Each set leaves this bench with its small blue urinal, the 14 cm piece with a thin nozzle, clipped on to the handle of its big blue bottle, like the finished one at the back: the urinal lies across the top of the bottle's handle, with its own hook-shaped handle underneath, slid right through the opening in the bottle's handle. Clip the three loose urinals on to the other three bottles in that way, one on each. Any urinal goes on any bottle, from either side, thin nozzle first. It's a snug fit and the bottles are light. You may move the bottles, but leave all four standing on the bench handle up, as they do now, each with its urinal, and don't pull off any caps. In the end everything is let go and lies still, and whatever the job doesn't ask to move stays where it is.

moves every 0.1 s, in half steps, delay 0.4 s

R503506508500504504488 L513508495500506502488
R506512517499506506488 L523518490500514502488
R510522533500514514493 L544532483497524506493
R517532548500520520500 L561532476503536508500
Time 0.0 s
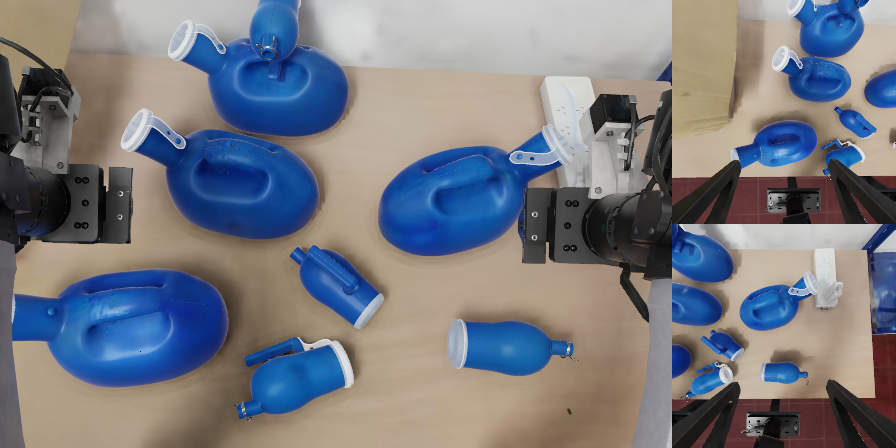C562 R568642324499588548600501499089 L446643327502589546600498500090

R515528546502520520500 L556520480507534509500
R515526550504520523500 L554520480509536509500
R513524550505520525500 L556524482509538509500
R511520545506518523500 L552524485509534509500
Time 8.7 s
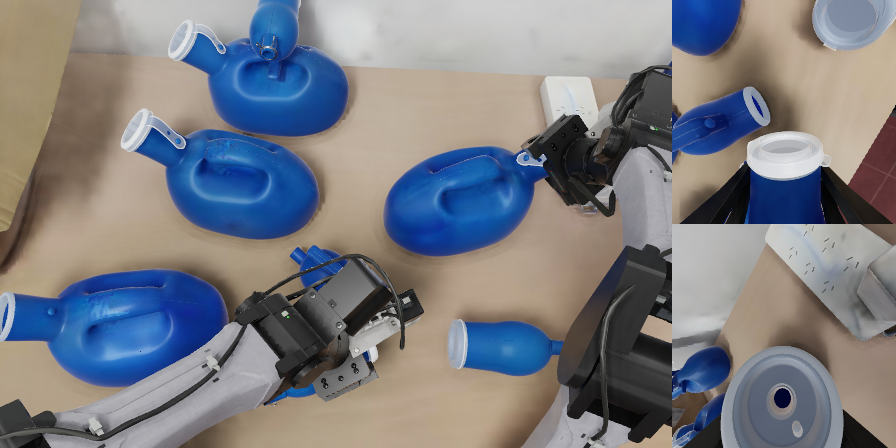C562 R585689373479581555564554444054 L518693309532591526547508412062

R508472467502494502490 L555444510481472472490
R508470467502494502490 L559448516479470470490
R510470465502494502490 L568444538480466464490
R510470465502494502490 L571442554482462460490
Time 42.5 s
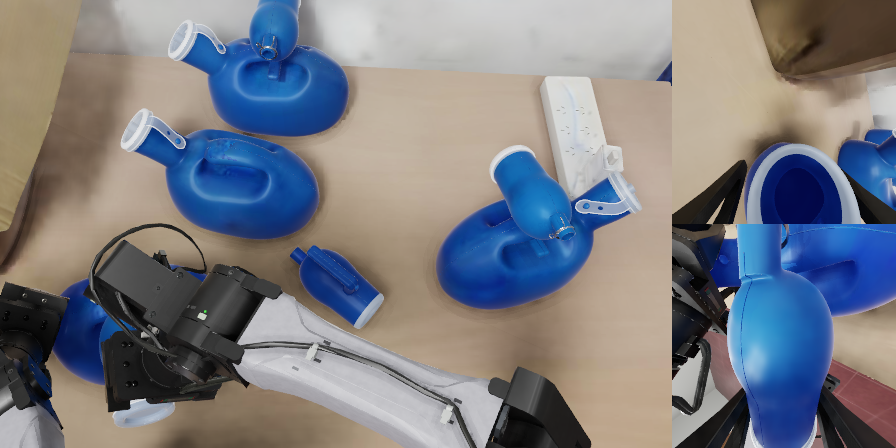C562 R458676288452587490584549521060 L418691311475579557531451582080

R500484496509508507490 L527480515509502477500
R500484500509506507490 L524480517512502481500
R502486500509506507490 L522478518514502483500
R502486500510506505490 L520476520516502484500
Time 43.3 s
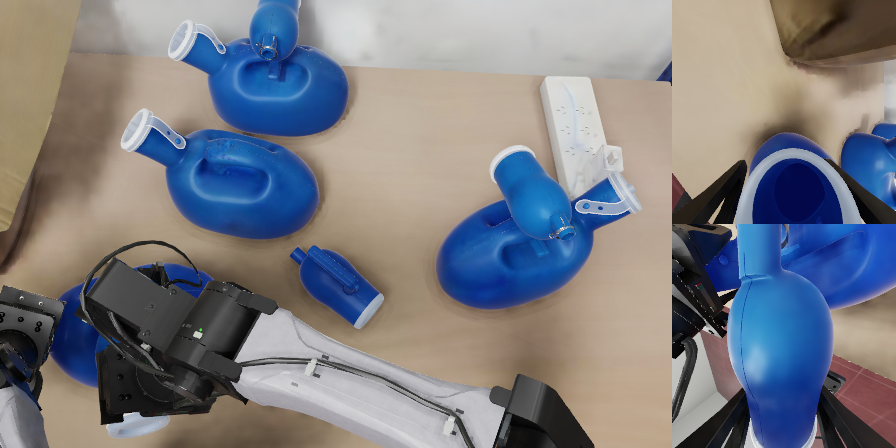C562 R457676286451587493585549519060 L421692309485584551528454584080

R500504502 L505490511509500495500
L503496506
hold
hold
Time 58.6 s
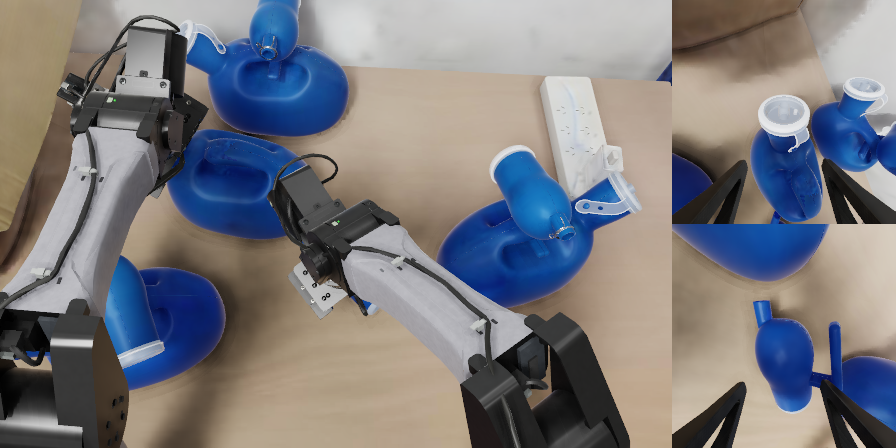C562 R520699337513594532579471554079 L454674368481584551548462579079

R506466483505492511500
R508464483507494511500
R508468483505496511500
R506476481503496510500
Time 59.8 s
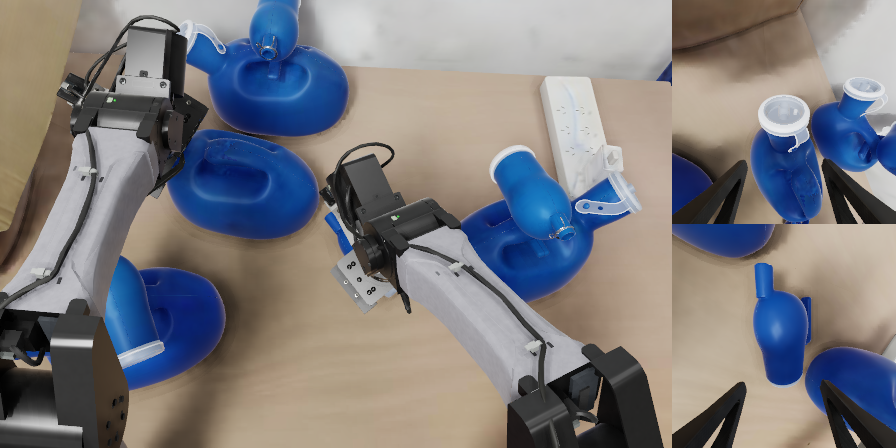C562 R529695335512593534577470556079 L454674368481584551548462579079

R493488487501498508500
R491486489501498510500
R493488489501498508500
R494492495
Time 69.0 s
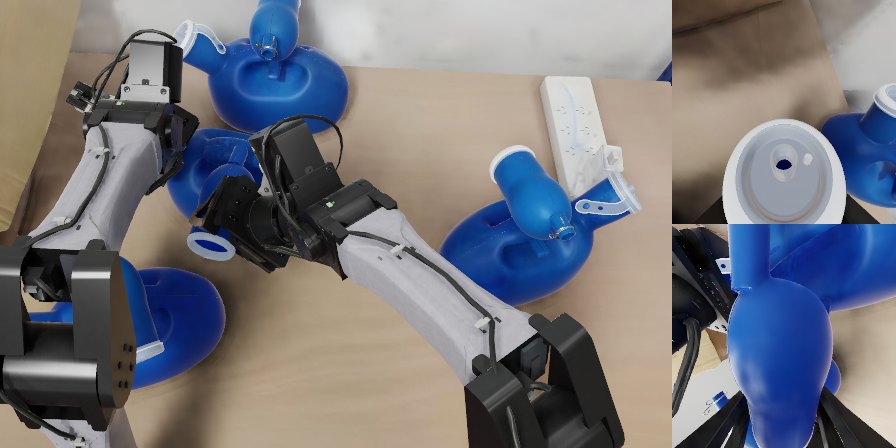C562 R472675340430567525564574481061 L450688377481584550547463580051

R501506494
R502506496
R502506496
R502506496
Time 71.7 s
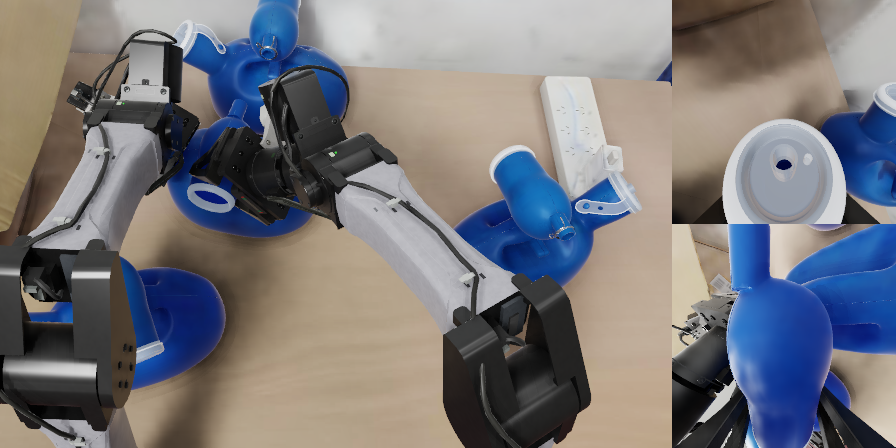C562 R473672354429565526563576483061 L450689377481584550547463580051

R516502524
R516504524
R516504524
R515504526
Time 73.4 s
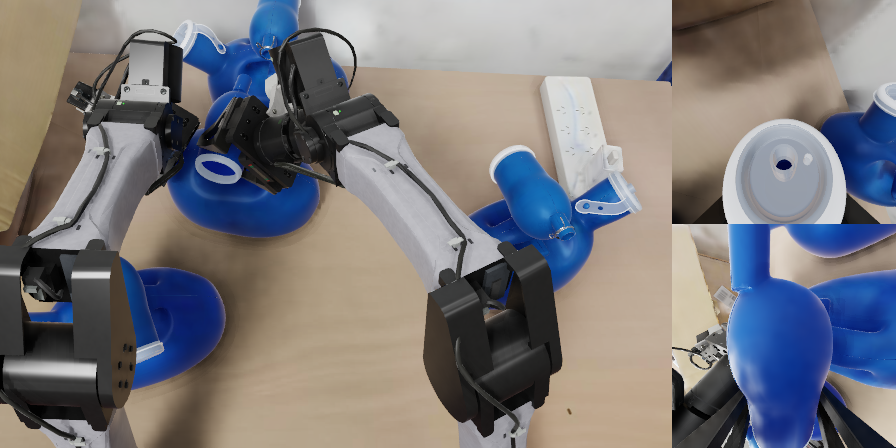C562 R474672363428565524563576483061 L450688377481584551547463580051

R504502504
R504502504
R504502504
R504502504
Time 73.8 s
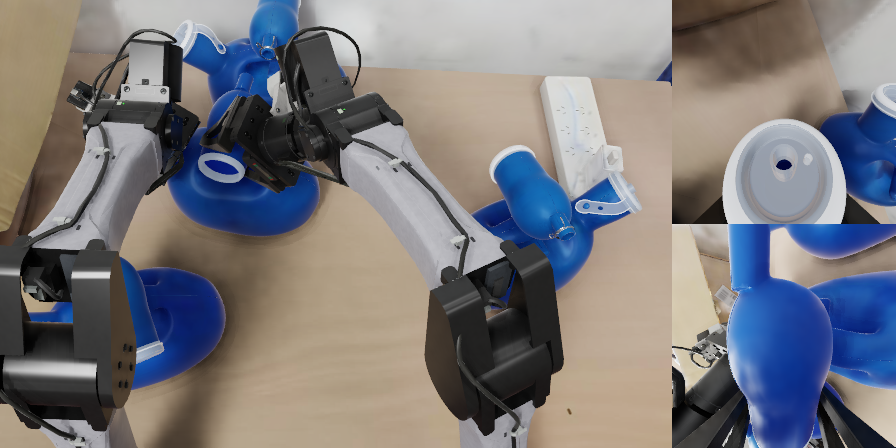C562 R475672363428565524563576484061 L450688377481584551547462580051

R504502504
R504502504
R502502504
R502502502
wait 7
R502502502500500500520 L498502498500500500530
R502502502500500500520 L498502498500500500530
R500500502500500500518 L500502498500500500526
R491500491 L500500498
R484500484498494502500
R485500486498494502500
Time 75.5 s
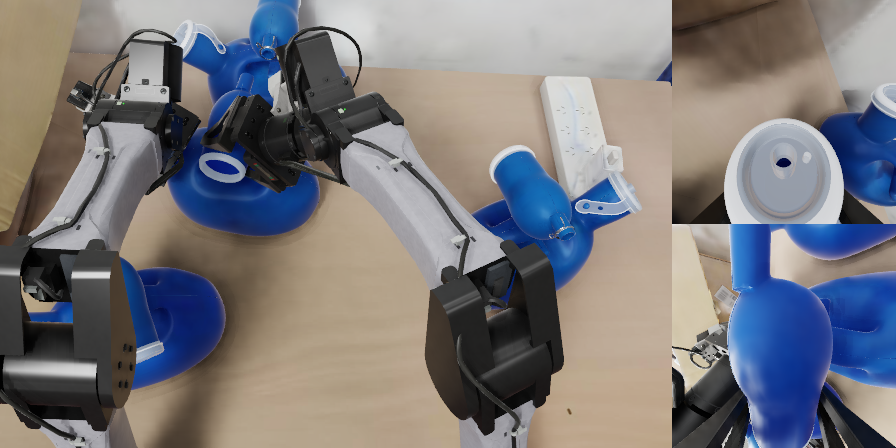C562 R477673364429565526563576483078 L450688377482584551547462580079

R489500489
R496494485 L501492492
R504486482 L503482490
R521472476 L508462479
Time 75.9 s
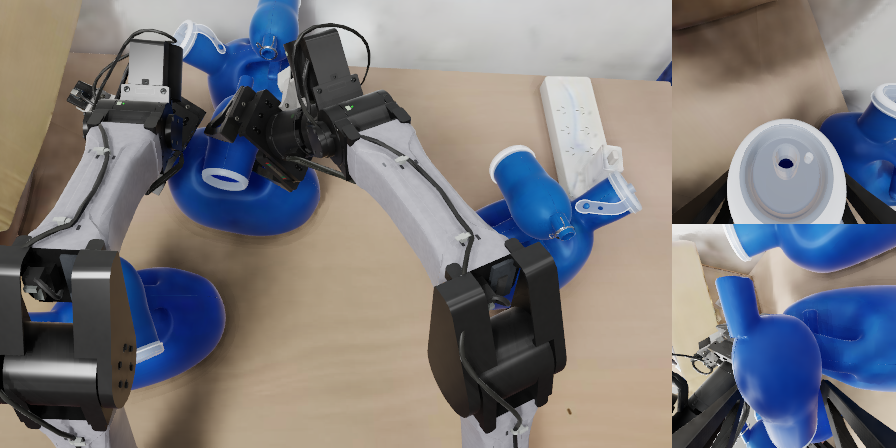C562 R478673365429565527563576483079 L450688377482584551547462580080

R537456470 L512440467
R550442463 L512422459
R563426460 L517414458
R561420460 L516426464
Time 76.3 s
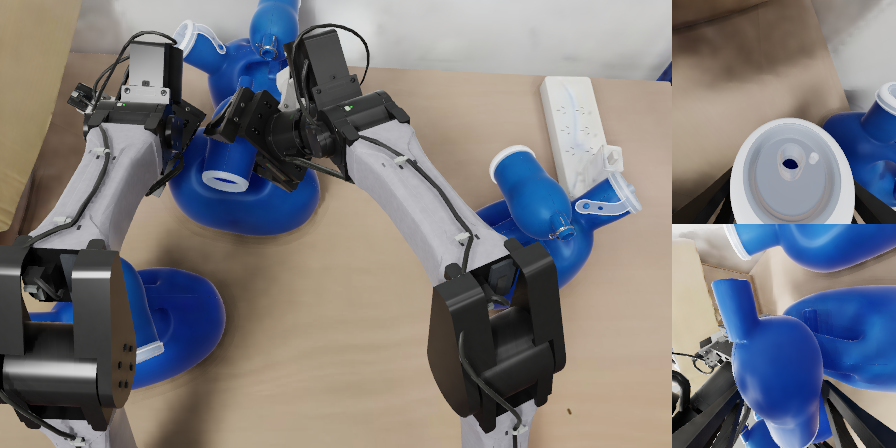C562 R477673365429565527563576484079 L450689376481585550547463580080

R550428461 L513438469
R532446463 L508452483
R520460468 L505460492
R513464473 L502464498506496501500
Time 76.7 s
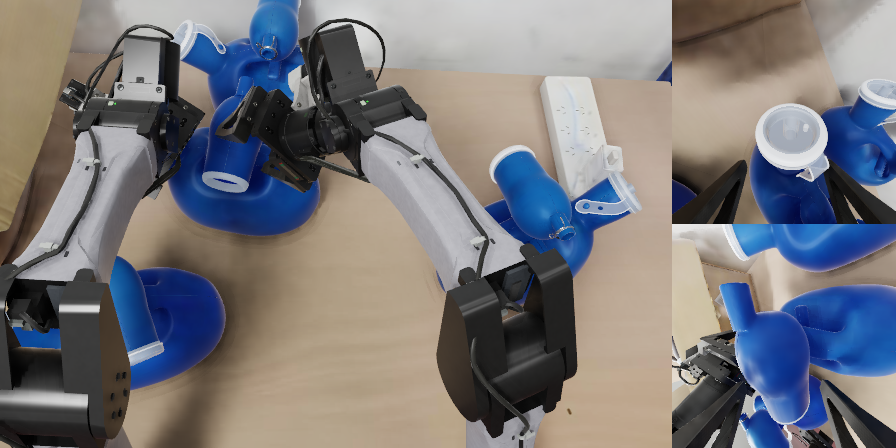C562 R484668364429566526564575483079 L452680370482585550548463579080

R511464477 L502464502508496501500
R510462479 L502462504508496501500
R510464483 L501462506508498501500
R507474489 L501464506508498501500
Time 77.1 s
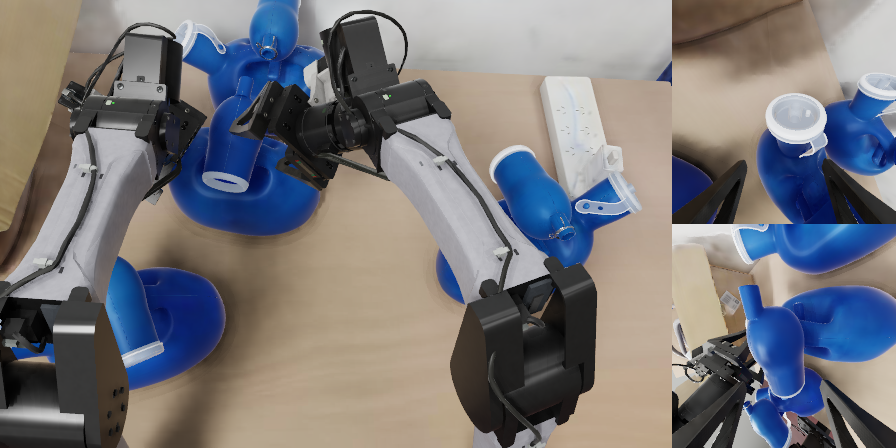C562 R486666361429566525564575483079 L453679367483586548548465580080

R505490494 L500476502506498503500
R500502498 L498490500
R500506500
R500506502 L498504500
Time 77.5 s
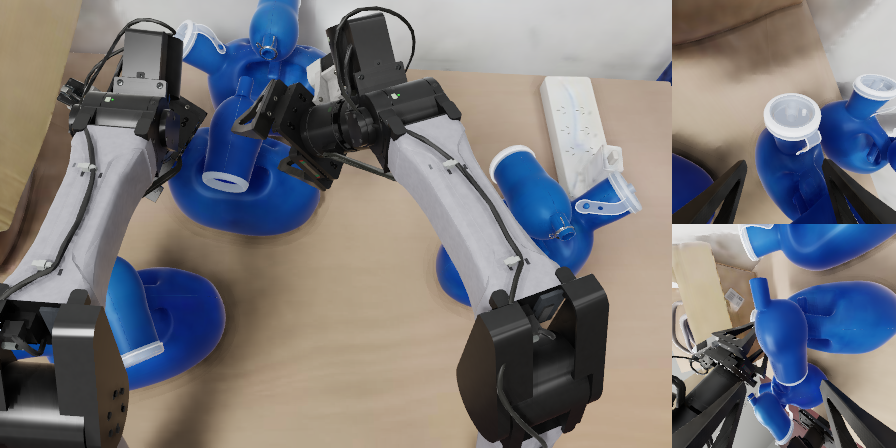C562 R488661359428565525563576484079 L453675368483585550548463580080

R500506502 L498504502
R500506502 L500504502
R500506502 L500504502
R500506502 L500504502
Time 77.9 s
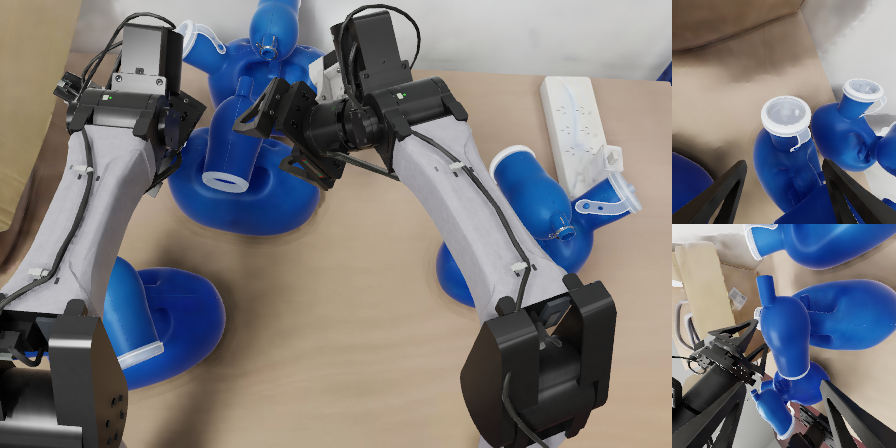C562 R488661359428565525563576484079 L453673368481584551547462580080

R500506502 L500504502
R500506502 L500504502
R500504502 L500504502
R500504502 L500504502
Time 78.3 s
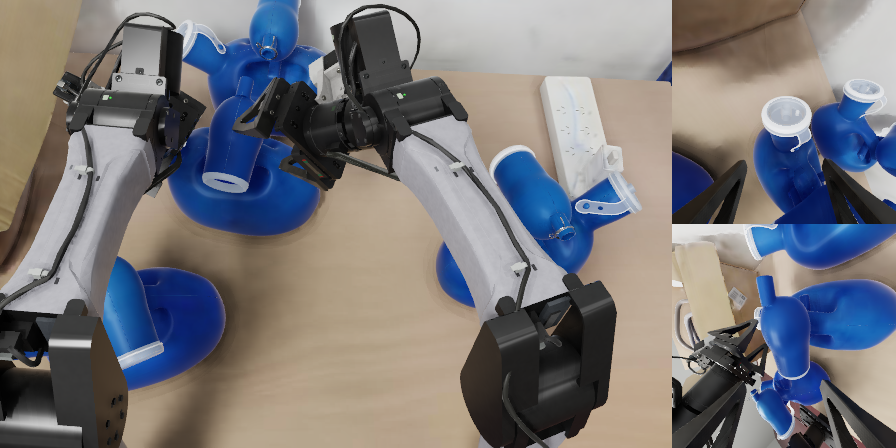C562 R488661359428565525563576484079 L453673368481584551547462580080

R500504502
R500504502
R500504502
R500504502
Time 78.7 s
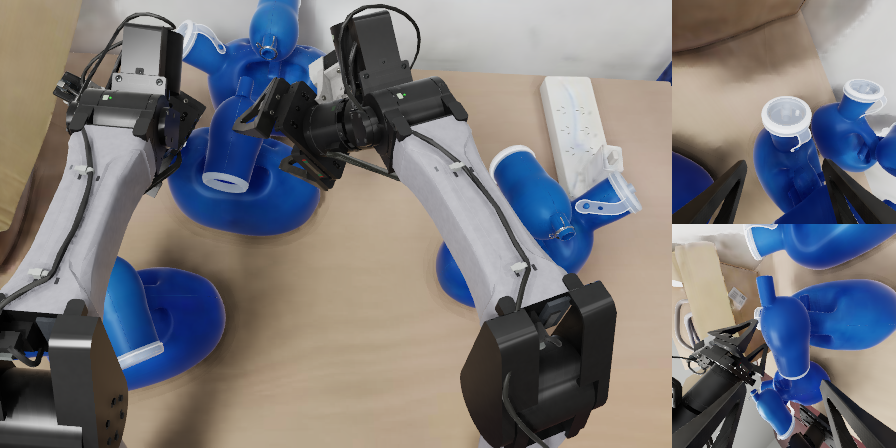C562 R488661359428565525563576484079 L453673368481584551547462580080

R500504502
R500504502
R500504502
R500504502
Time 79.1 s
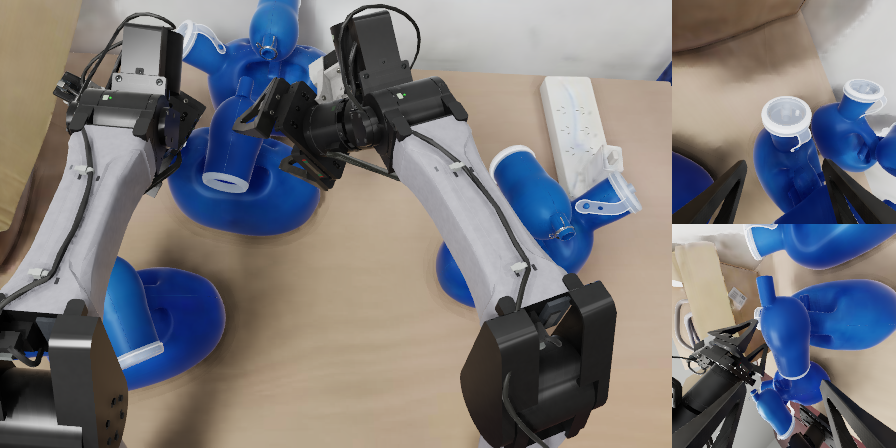C562 R488661359428565525563576484079 L453673368481584551547462580080

R500504502
R500504502
R500504502
R500504502
R500504502
R500504502
R500504502
R500504502
done
